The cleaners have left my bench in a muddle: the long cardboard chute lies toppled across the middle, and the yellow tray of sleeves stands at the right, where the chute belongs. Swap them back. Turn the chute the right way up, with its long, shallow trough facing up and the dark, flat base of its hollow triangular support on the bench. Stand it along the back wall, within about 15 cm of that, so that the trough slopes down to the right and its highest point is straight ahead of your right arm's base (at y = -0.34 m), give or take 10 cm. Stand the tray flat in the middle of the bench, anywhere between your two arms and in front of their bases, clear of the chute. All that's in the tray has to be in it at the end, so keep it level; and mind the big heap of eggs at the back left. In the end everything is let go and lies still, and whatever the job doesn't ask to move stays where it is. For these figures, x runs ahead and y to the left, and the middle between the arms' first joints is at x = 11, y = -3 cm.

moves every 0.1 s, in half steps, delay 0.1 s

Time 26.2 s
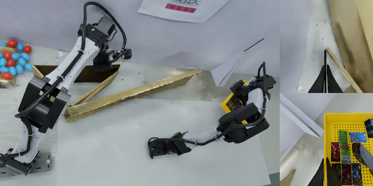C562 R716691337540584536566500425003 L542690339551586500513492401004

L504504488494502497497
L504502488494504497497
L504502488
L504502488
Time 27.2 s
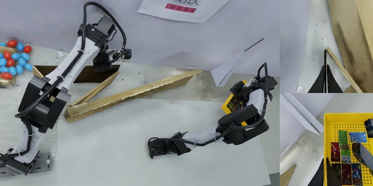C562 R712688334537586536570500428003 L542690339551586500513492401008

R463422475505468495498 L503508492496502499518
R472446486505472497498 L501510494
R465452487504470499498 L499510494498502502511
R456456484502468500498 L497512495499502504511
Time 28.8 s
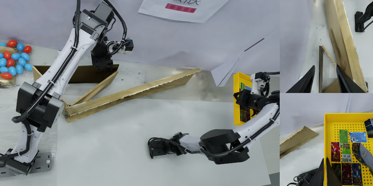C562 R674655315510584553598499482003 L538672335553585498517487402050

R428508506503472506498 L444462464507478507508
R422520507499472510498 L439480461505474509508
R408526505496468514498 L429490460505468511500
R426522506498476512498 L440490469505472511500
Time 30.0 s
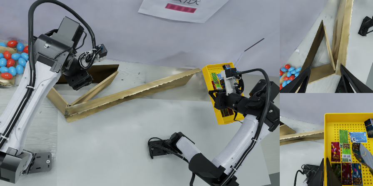C562 R636651313487581557596496528003 L514665317546587519554490417070

R441526490489484509498 L438496469504470513507
R435530489485480508498 L431502462500468512507
R423530487485476508498 L421500457500462514500
R422528481485476506498 L416496450500460514507
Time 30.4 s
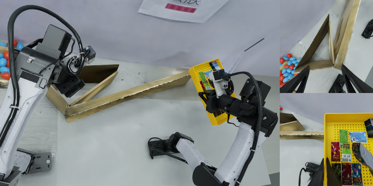C562 R623651309477581554590496544003 L506663311541587527566492426076

R426528480485476504498 L414498448500458514507
R435528485486480502498 L420502452500460514500
R440530483486482502498 L420502452500460514507
R438530481486480500498 L416504450498460514507
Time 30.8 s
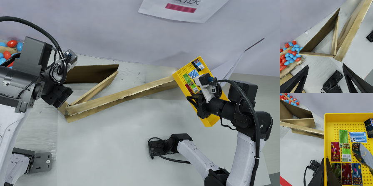C562 R609652303465581548579497562003 L495661303533587535580494440084

R446530482486482498498 L422504453498462514500
R445530478488478496498 L431504458498468514500
R439532473489474494498 L437504461496472514500
R452532479489482494498 L450508471496480512500
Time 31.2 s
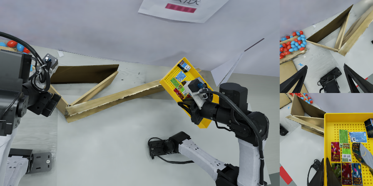C562 R599652297455580540565499576003 L485659297524588541590495456088

R453532475491480495498 L466508481496488512500
R448532468491474493498 L480510487496494512500
R457530476491480493498 L483512490494496511500
R458532470491478491498 L485512492497498510500
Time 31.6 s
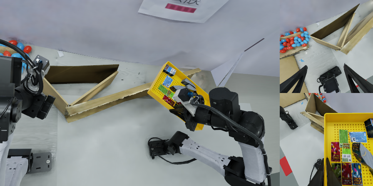C562 R590653290448580530549500587003 L482659295521588542592496462088

R451536461493470489498 L485510490497498510500
R443536448493462489498 L485510490497498510500
R441538445493460489498 L485510492497498510500
R441540443496460487498 L485510492497498510500
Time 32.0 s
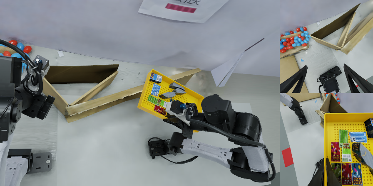C562 R583653280442580517528500596003 L482659295521588542592496462088

R442542441496458487498 L485510492497498510500
R442550441498458488498 L485510492497498510500
R442558439498458488498 L485510492497498510500
R460554456498470486498 L487508492497498508500
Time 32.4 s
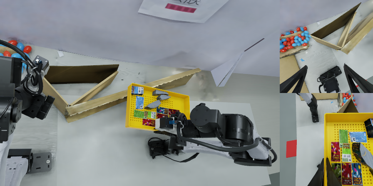C562 R575655270439579502502499600003 L481660294520589542593497462088

R465568461498472486498 L491504495497500506500
R463580460500470488498 L494502497
R464588453498464488498
R472598458498468486498
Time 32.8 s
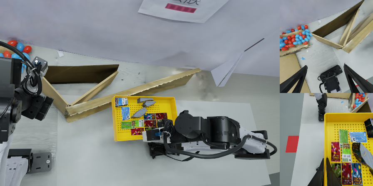C562 R569663264441580493487499599003 L480660294518589541593498464088

R475606462498472488498
R481614465498474486498
R490594472498478486498
R495594477498482488498
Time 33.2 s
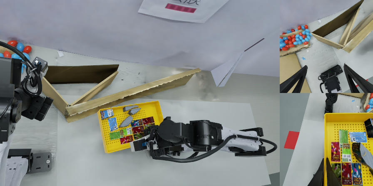C562 R564675260443581486474498597003 L480660293517590541593499463088

R493600479497484490498
R499616480498484488498
R503596480498486488498
R504596482498486488498
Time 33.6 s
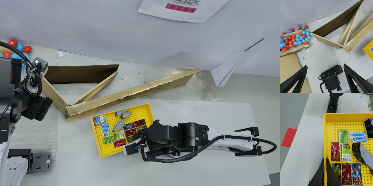C562 R562687258444581483468498595003 L480660293517590541593499463088

R502602484497488490498
R506618485498488488498
R514604486496490483498
R514600486496490485498
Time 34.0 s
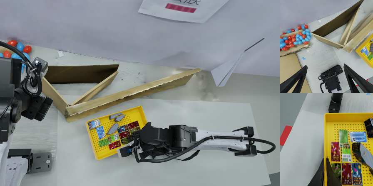C562 R561699257444581481465497593003 L480660293517590541593499463088

R510596487498490488498
R514598488498492488498
R520592489496492483498
R520578489496494485498
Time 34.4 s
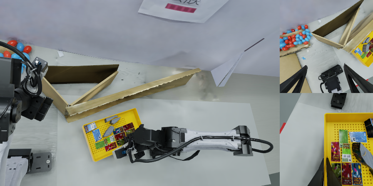C562 R560710257445581480462497592003 L480660293517590541593499463088

R520568489496494487498
R521562491496496487498
R521558491496496487498
R521554491496496487498
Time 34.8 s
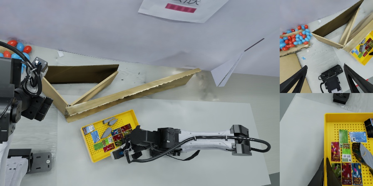C562 R560715256446581479460497592003 L480660293517590541593499463088

R522552489498496488498
R524552489498496488498
R523554491498498488498
R525548493498498488498
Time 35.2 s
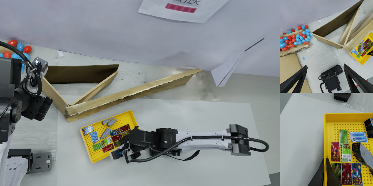C562 R559718256445581478460497592003 L480660293517590541593500463088

R525542493496498487498
R523536493498498488498
R521534491498498488498
R521534491498498488498
R521534493497498490498
R521534493497498490498
R521534493498498488498
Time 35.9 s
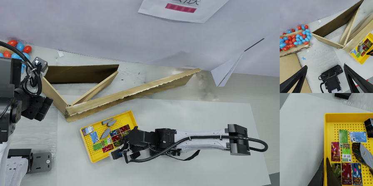C562 R560720256446581478460498592003 L480660293517590541593500463088

R523534493498498488498
R523534493498498488498
R523534493498498488498
R523534493498498488498
R523534493498498488498
R523532493498498488498
R523532493498498488498
R519528493497498492498
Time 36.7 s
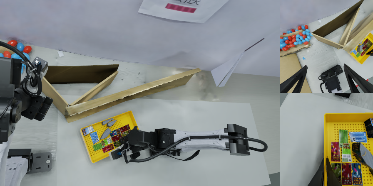C562 R560721256447582478460498592003 L480660293517590541593500463088

R517524494497498492498
R517524494497498492498
R515522494497498492498
R515520494497498494498
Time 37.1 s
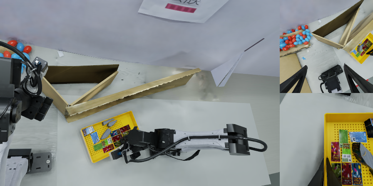C562 R561721256448582478460499591003 L480660293517590541593500463088

R515520494497498494498
R515520494497498494498
R515520494497498494498
R513520492497498494498
R511516493497498494498
R506508497
R504504499
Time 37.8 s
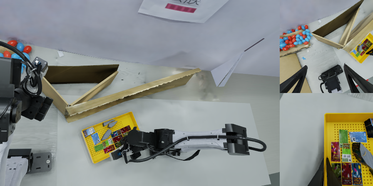C562 R562723256450583477459500591003 L480660293517590541593500463088

R504504499
R505504497
R505504497
R504504499
R502512498
R502518498
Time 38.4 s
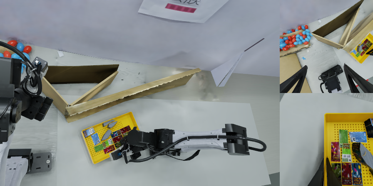C562 R562723255450583477459501591003 L480660293517590541593500463088

R504518499500500498533
R508514499501500496533
R510512499501502496520
R512514500
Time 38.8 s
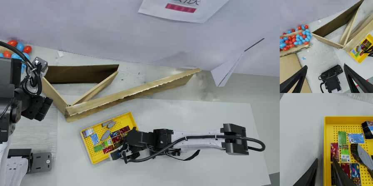C562 R561724255448582477458500591034 L480660293517590541593500463088

R512514500499502494500
R510512499
R510488499
R510464499503502494500
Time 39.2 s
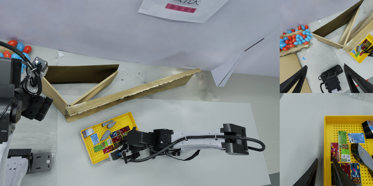C562 R562724255449583477458500591035 L480660293517590541593500463088

R499416506510504499500
R480376515517506506500
R475388537531510508500
R474418555542514506500
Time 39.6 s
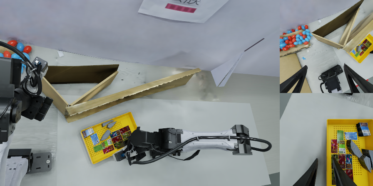C562 R564712256452586480458498591035 L480660293517590541593500463088

R485450567551516499505
R487458575555518498505
R487460579557518498500
R489460581559518496500
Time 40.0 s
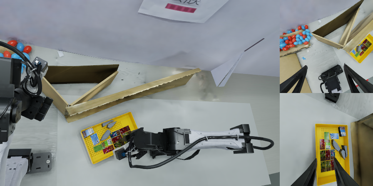C562 R561703264451587501463478590039 L480660293517590541593500463088

R489460579559518496500
R489456581559518496500
R491454581559518496505
R493452582561518496505
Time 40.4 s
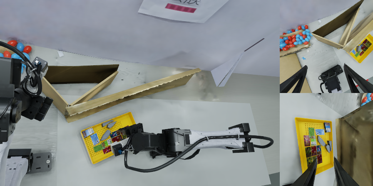C562 R559698274453584527468455583040 L480660293517590541593500463088

R493452580561518496505
R495450580561518496500
R493446578561518496500
R493442578561518496500
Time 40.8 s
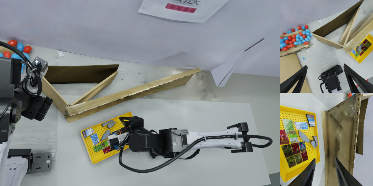C562 R558692284457574551471435570046 L480660293517590541593500463088

R493442578561518496500
R495442578561518496500
R500450569553518493500
R510462560546516490500
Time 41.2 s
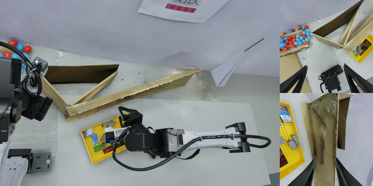C562 R554685294459557571476418552046 L480660293517590541593500463088

R513478540532514490500
R516490527521510491500
R516502518514508490500
R514504514509508493500
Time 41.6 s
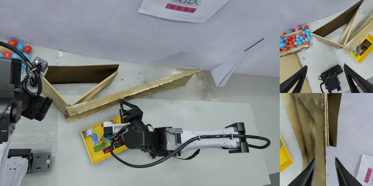C562 R554681298462548579476412541046 L480660293517590541593500463088

R514506512507508495500
R513506510507508495500
R513506510507508495500
R513506510507508495500
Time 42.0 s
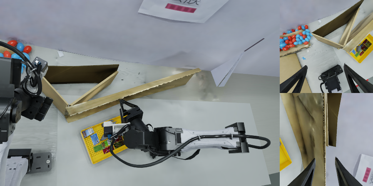C562 R554680299462547580476412541046 L480660293517590541593500463088

R513508510507508495500
R513508510505508495500
R511508508505506497500
R509506507505506497500
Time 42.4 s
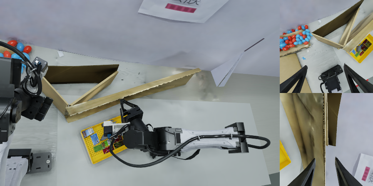C562 R554680299463546581475412540046 L480660293517590541593500463088

R509506507502506498500
R507506507502506498500
R507506507
R507506505
R507504505
R507504505
R507504507
R507504505
R507504505
R507504507
R507504507
R507504505
R507504505
R498510516505510497500
R488518525505514495500
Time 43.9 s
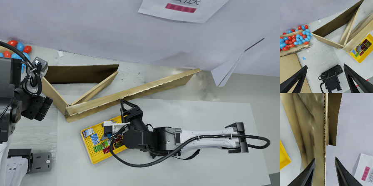C562 R554681299464547581474412539046 L480660293517590541593500463088

R477520535507520495500
R473510537506520499500
R471500534508520503500
R478496529507518505500
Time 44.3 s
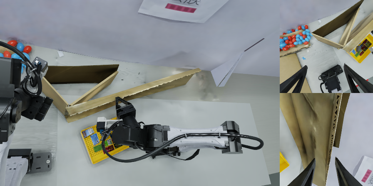C562 R551687304473548584470413540046 L480660293517590541593500463088

R481494524505516505500
R485492520505514505494
R485490520505514507494
R487494518505514505500
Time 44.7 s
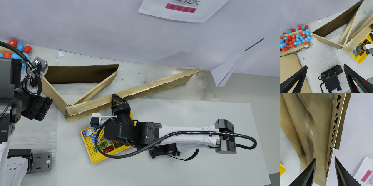C562 R548688307478547586471413540042 L480660293517590541593500463088

R487494518506514503500
R489496519506512503500
R494492515505510505500
R496490512505508507500
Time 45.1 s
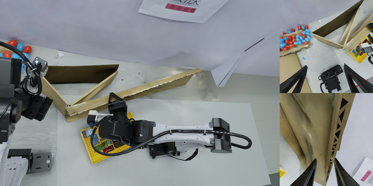C562 R547689308482546587471413540041 L480660293517590541593500463088

R495486509505508507500
R495488507505508507500
R495488507503508506500
R497488508503506506500
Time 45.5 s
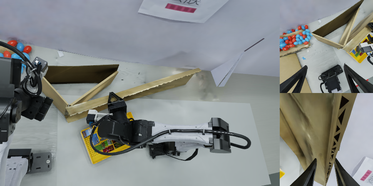C562 R546689309482546587472413540041 L480660293517590541593500463088

R497488508503506506500
R499490508503506505500
R497490506503506505500
R497490506503506506500
R497490506503506506500
R497490506503506505500
R497490506503506505500
R497490506503506505500
R497490506503506505500
R499490506503506505500
R499492506503504505500
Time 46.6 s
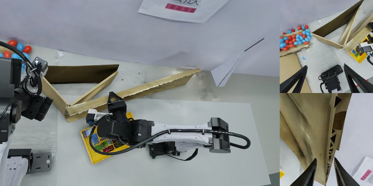C562 R546689309483545587473412540041 L480660293517590541593500463088

R499494504
R499496504
R499496504
R499496504
R499496504
R499496504
hold
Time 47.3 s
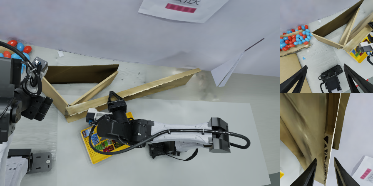C562 R546688309483544588474412540041 L480660293517590541593500463088

hold
hold
hold
R500500500500500500465
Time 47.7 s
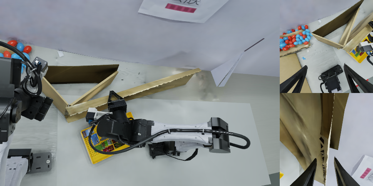C562 R546688310483544588475412539041 L480660293517590541593500463088

R500500500500500500465
R500500500500500500487
hold
hold
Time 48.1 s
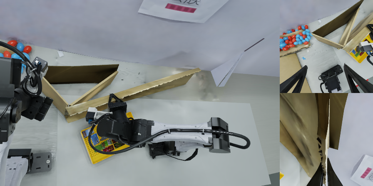C562 R546688310483544588476411539005 L480660293517590541593500463088

hold
R500500498500500498495
R500500498500500498495
hold
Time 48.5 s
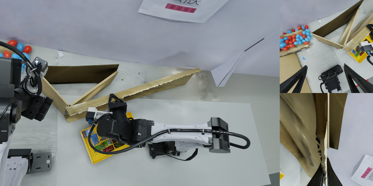C562 R546688310483544588477411540005 L480660293517590541593500463088

hold
hold
R502480498
R506460501
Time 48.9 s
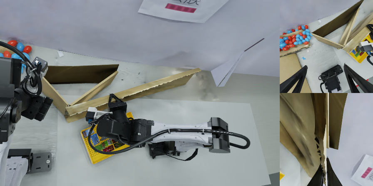C562 R546688310484544588477411540004 L480660293517590541593500463088

R512432504498498500497
R518412504
R529396510493500505497
R534386515491500509497
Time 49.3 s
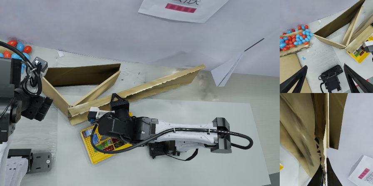C562 R548683309486549586470415544004 L480660293517590541593500463088

R534390517492502513497
R532402515492502513497
R521430509496500512497
R511454506501500510497
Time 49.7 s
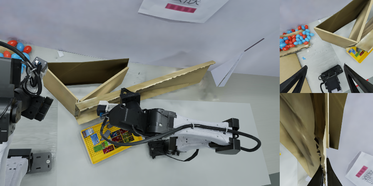C562 R553670311487556582471419551004 L480660293517590541593500463088

R506466503505500509497
R508466503505500509497
R509464505507500507497
R509464505507500507497
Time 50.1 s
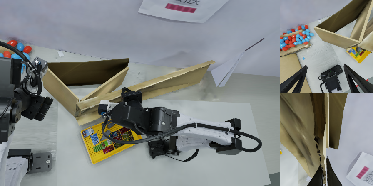C562 R553670311486558580471420553004 L480660293517590541593500463088

R509462507509502507497
R509462507509502509497
R509462507509502509497
R509462507509502509497
R509462507509502509497
R509462507509502509497
R509462507509502509497
R509462507509502509497
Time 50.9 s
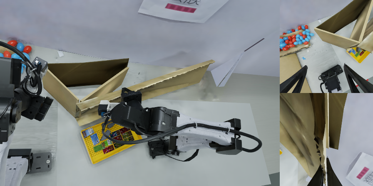C562 R553670311486558580471420553004 L480660293517590541593500463088

R509466507507502507497
R507474507507504505497
R503484506506504503497
R503492505
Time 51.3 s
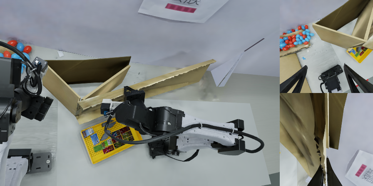C562 R554666311484556581473418551004 L480660293517590541593500463088

R501494504
R501494504
R501494504
R501494504
R501494504
R502494502
R502496502
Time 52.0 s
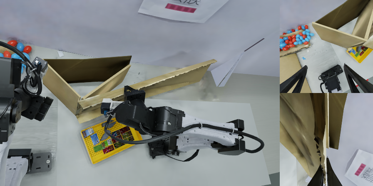C562 R554666312484555582474418550004 L480660293517590541593500463088

hold
hold
hold
R523500505494502501497
R545498512488502500497
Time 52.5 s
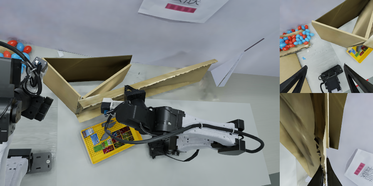C562 R554665312485555582474417550004 L480660293517590541593500463088

R568496516480502499497 L515506492500502500500
R579502513474500498497 L530510486500506502500
R577514511470496496497 L539516481498508502500
R572522508468494496497 L550524477497508504494
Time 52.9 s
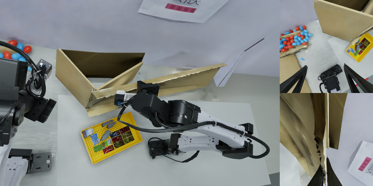C562 R567661317489559580480420557004 L483660292519590540591499459088

R570530504464490495497 L558530472497508504494
R568534502463490493497 L565532469495506505500
R541534494469486494497 L539526479497498504500
R536534491468484496497 L539526483497494506493
